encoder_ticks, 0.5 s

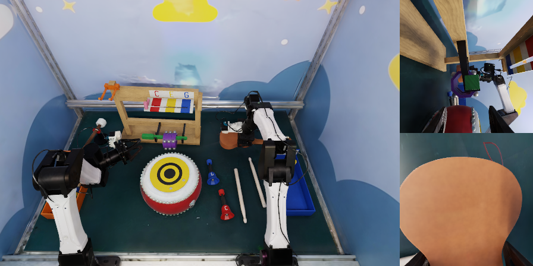R joints 2 140 127 -66 -11 -83, 522 -256 71, 20 20 -96, 98 -8 18, 81. L joints 5 124 46 76 59 -83, 445 192 116, 57 -82 -1, -8 -7 99, 50. Camera -130 -60 893, 64 -1 -77, 0 -100 1
2075,3636,3495,1295,1919,1098,81,2105,3454,2570,2915,2725,1100,50

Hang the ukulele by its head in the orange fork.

2139,3473,3382,1305,1930,1225,40,2081,3385,2527,2895,2746,1273,50
